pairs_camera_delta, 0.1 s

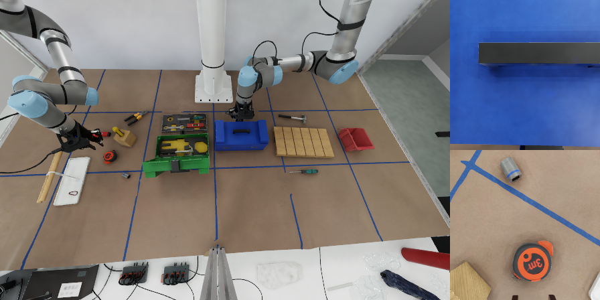R -636 -21 745, -6 42 91, -83 49 -27, 34. L 84 -176 876, -4 41 91, -100 3 -6, 32. Camera 807, 5 -42 -91

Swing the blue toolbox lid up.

R: grip=-1 | L: position x=+3 y=+2 z=-50 rotation rx=-0.2 ry=+0.0 rz=+0.0 grip=-31
